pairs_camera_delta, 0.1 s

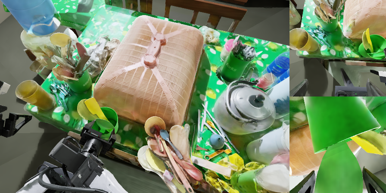R -163 119 610, 11 -51 85, -88 -45 -16, 76. L -406 53 483, 20 -9 98, 94 30 -16, 92. Camera 768, 0 -46 -89

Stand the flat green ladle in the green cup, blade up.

R: position x=+0 y=+0 z=-1 rotation rx=-0.1 ry=+0.2 rz=+0.0 grip=-1 | L: grip=+1
